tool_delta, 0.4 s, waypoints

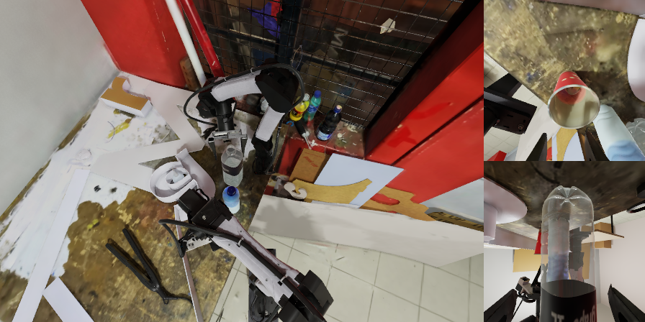R -44 758 390, 12 56 -82, 99 1 15, 91. L -70 758 118, -2 100 2, -43 -3 90, 34. Camera 895, 0 90 44, 100 0 0

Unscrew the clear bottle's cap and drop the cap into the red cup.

R508498480501512503501 L504494462495501500499
